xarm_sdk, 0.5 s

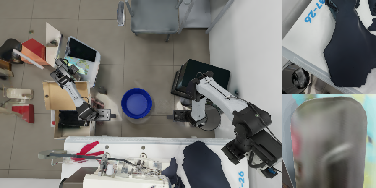R -387 -650 372, -15 -16 -98, -72 69 -1, 91. L 156 398 1072, 54 32 -78, 50 -86 -1, 86. Camera 18 -6 1705, -16 0 -99, -2 100 0
right.set_servo_cartesian([-387.4, -649.5, 371.9, -179.7, -12.8, -133.8])
right.set_gripper_position(841)
left.set_servo_cartesian([156.0, 398.4, 1072.2, -179.6, -38.6, 29.9])
left.set_gripper_position(794)

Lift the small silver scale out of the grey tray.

right.set_servo_cartesian([-386.9, -650.2, 362.6, -179.7, -12.7, -133.9])
right.set_gripper_position(800)
left.set_servo_cartesian([156.1, 398.3, 1072.4, -179.6, -38.6, 29.9])
left.set_gripper_position(805)
